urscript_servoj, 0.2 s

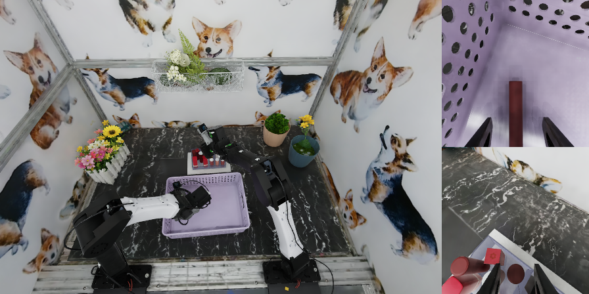R joints 27 129 99 -7 -9 -7, 532 17 103, 60 52 -61, 65 -76 1, 35. L joints -53 100 53 -33 -29 -73, 252 103 27, 47 17 -86, 38 -92 3, 53. Camera -129 -44 889, 64 -2 -77, -3 -100 0
servoj([0.4774, 2.2530, 1.7243, -0.1217, -0.1538, -0.1239]) # right
rq_move(158) # right
servoj([-0.9217, 1.7400, 0.9264, -0.5799, -0.5005, -1.2657]) # left
rq_move(108) # left

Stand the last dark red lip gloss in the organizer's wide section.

rq_move(156) # right
servoj([-0.9158, 1.7681, 0.9271, -0.5730, -0.4966, -1.2624]) # left
rq_move(107) # left
